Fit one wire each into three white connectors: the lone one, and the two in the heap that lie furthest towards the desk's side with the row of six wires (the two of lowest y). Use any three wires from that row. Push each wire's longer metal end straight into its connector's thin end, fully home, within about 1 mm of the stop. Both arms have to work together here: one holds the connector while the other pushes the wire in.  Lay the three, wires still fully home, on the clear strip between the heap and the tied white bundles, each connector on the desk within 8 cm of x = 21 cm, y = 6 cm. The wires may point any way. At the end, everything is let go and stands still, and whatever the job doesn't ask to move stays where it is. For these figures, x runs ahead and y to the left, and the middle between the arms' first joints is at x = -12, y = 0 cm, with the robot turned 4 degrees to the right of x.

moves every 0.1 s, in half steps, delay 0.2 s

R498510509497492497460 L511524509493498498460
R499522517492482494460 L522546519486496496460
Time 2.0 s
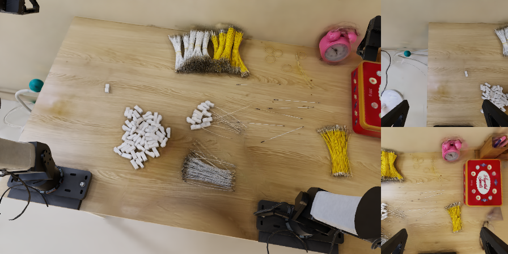C567 R594601329510588546598499480095 L417602361508589546599499485095

R498532523489474491460 L532570524479494493460
R496542530487468489462 L536582525477492494473
R493544533488464489472 L538582525477488494483
R495528526493472490490 L524552518487488498500
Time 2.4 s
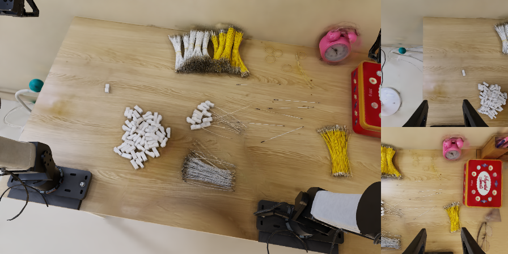C567 R594604330509590543599497486037 L421609363510591539599495485039

R495528526495470489500 L523552516489488499500
R493530527493468490500 L526560511487488499500
R492540529491464490500 L535578507481488499500
R492532523491472492500 L524560506484490501500
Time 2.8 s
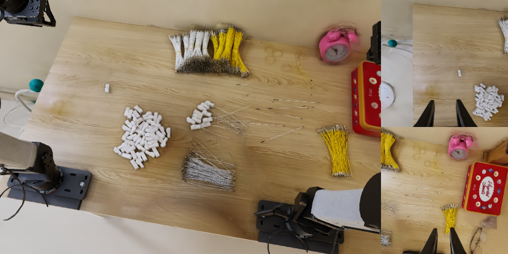C567 R594609333507592539600493499018 L426619365511594531599492489029

R492532523493470491500 L524560504484488501500
R490532524493468490500 L527562499486488502500
R489542526491464490500 L535578492480488504500
R489536520491472492500 L523562493484490502500
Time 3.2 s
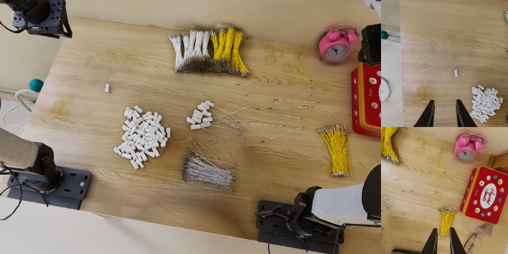C567 R593613336505593536599490513018 L431629366511597523599491492029

R491536519491470492500 L521562492485488504500
R489536520491468492500 L521564486485488506500
R486542523490464493500 L528580480481488507500
R488536516492472494500 L520562482483490507500
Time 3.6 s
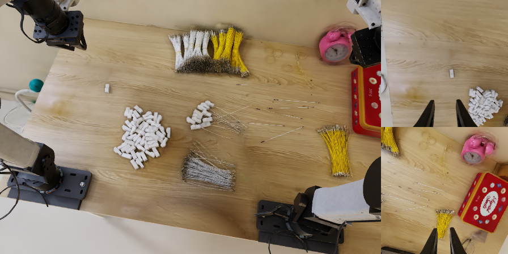C567 R592618339504594533596487526018 L436639364509598516600491496029

R487538514492470494500 L515562481486488508500
R485538515491468492500 L514564477486488510500
R482544518490462493500 L520580467482488511500
R485538515490470494500 L511562474484490511500
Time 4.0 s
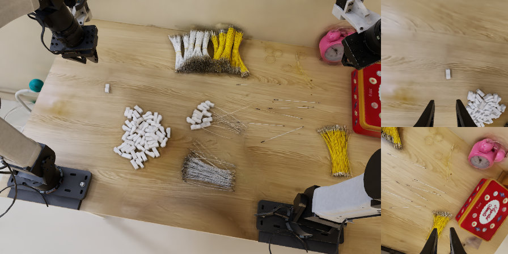C567 R591623341503596529591486539018 L441649362507599509600493499029

R487540512490470494500 L505564480488490510500
R484540511492468494500 L501568483492490509500
R480548512490462494500 L502586477490492509500
R477560513486454494500 L500566479490494509500
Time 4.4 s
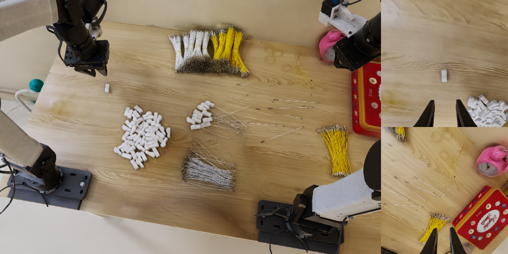C567 R589628344502597525585485551018 L444659359504600503600496502029

R475568515483448492500 L497536490496496507500
R472572512483444492500 L496510499499496504500
R472574510483442492500 L493504496499496504500
R471572506483442492500 L491504490495496505500
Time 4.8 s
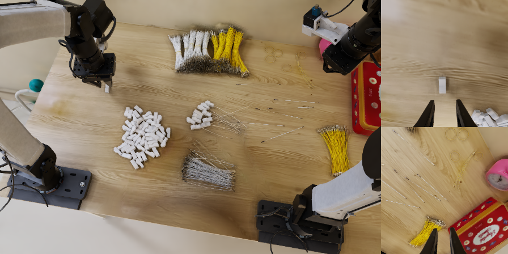C567 R587636346500598519572487568018 L445668357502600500600498504029

R470572504483442492500 L490504488495498505500
R469574501484440494500 L492504488495498505500
R470574496484440494500 L492504488495498505500
R471576494482440495500 L494504487495500504500
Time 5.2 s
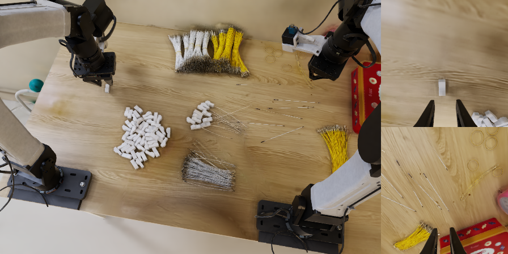C567 R583646348500599512552490585018 L445668357502600501600498505029

R471574492482442497500 L495502489
R477558492487456498500 L498502492
R484552488489468499500
R488546489492476500500
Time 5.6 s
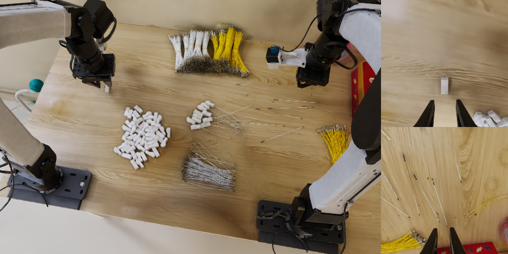C567 R579657349500600505528495596018 L444669356500600500600500505029

R488548487492480500500
R488546487490482501500
R488540487492486500500
R488534489492488500500
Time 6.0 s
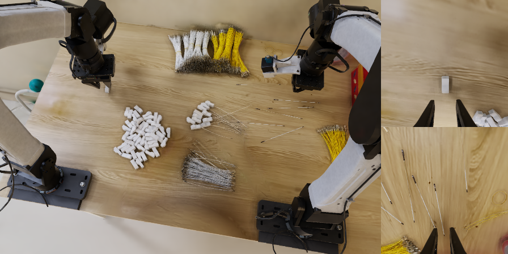C567 R578663349500600504518496598018 L444669356500600499600500505029

R490532486492488500500
R489532484490488501500
R489532482490488501500
R489528482490490501500
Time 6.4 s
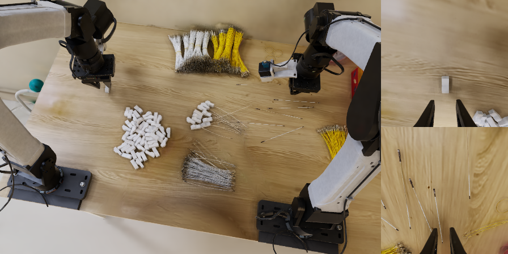C567 R578666349501600504515496599018 L444669356500600499600500505029

R491522482490492501500
R491518482490492501500
R492516479490494501500
R492516479490494501500
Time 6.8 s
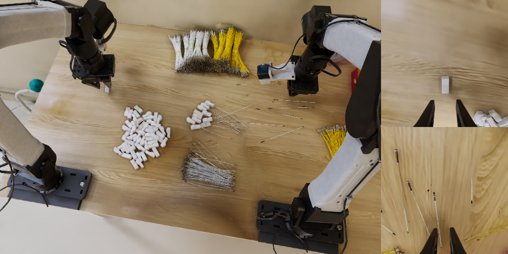C567 R577668349501600504513496599018 L444669356500600499600500505029

R490516480490494501500
R493512481490494501500
R494508487494496502500
R499502490
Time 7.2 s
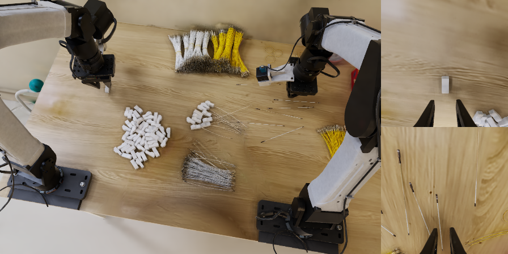C567 R577669348501600502511498599018 L444669356500600499600500505029

R500500492
R499498496
hold
hold
